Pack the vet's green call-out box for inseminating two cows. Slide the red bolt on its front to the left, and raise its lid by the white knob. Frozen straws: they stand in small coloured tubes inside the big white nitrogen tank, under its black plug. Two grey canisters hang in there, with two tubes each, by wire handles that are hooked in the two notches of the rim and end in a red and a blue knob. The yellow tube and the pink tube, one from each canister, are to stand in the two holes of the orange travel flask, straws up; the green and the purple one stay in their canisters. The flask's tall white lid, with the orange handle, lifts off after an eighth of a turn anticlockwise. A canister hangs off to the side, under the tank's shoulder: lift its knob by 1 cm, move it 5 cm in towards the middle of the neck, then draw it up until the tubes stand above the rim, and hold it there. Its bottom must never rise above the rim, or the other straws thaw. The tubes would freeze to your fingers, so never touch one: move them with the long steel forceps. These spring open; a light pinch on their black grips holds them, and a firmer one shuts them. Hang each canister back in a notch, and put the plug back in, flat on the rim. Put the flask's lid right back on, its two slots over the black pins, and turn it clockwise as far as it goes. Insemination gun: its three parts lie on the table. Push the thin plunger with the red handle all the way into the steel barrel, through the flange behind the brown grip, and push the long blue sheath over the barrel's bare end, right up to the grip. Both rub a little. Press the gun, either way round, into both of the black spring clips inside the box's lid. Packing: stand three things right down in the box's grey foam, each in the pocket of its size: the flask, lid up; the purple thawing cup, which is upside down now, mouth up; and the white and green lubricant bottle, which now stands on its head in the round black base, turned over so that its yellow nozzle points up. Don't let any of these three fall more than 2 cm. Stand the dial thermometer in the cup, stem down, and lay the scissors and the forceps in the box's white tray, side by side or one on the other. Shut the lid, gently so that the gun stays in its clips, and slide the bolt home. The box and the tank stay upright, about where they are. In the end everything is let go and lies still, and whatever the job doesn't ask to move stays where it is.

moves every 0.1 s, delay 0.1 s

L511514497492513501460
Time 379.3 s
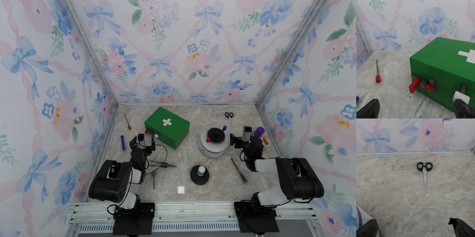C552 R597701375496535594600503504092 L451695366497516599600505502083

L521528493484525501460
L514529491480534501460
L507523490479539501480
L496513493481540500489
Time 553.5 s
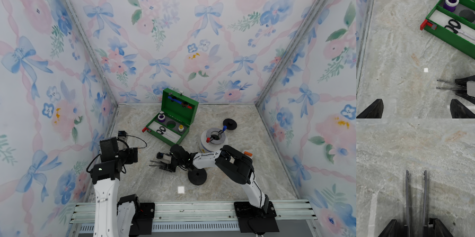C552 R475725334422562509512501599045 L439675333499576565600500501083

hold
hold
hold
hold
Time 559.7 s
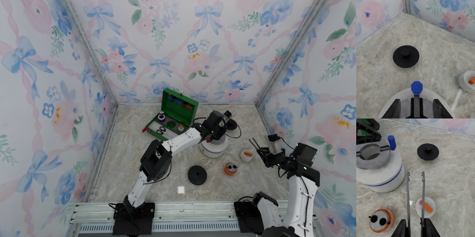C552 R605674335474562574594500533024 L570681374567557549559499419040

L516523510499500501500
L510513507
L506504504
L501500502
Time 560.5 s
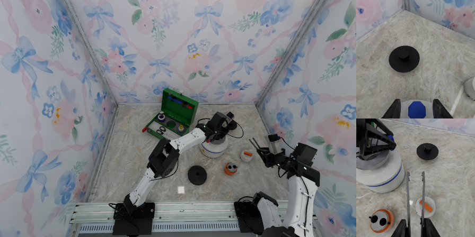C552 R605674335474562574595501532024 L574687377566557548559500419040

L499502500
L499502500
L499502500
L499502500
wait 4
L500502499
L499502500
L500501500499500500469
L500500500500500500469
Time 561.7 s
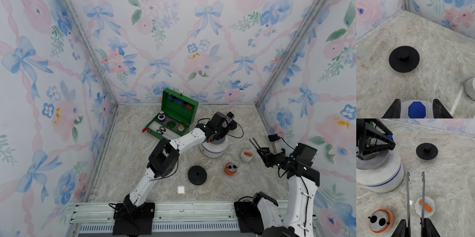C552 R605674335474562574595501532024 L574687377566557548559500419026

L500501500500500500484
L499501500500500501493
L499500499499500501492
L498498499499499501492
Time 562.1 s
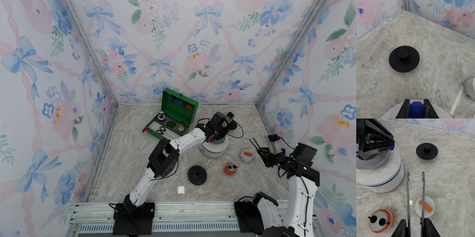C552 R605674335474562574595501532024 L574687377566557548559500419017

L499493499
L500488500
L500487500
L501486500501500498490
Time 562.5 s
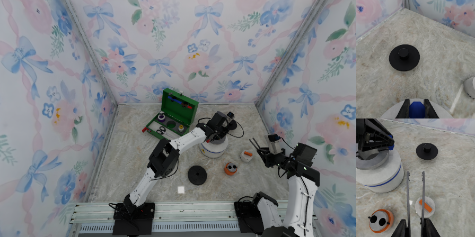C552 R605674335474562574595501532024 L574687377565559548559500420017

L501488500
L501489500
L501489500
L501489501
L500489501
L501489501
L500489501
L500490501
L500490501
L500490501
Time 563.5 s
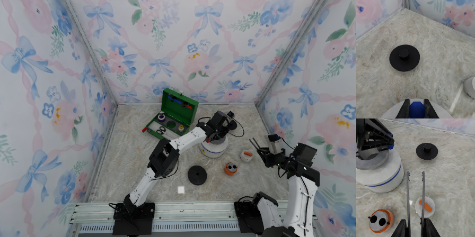C552 R605674335474562574595501532024 L574686377565559548559500420017

L500492500
L499492500
L499492500
L499493500
L500493499
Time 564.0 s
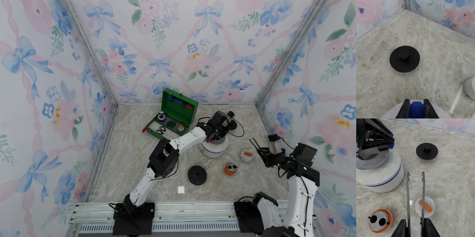C552 R605674335474562574595501532024 L574686377566558548560499420017

L500495499
L500498500
hold
hold
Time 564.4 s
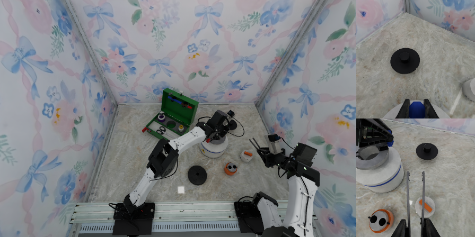C552 R605674335474562574595501532024 L574684377566557549560499420017

hold
L498499499501500500490
L497496498501500499490
L490497493
L485496489
L480497485
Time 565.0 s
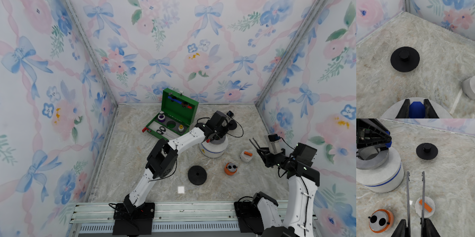C552 R605674335474562574595501532024 L571685375566558548560499420017

L480497485
L483498488501500500490
L487500490
L494501495
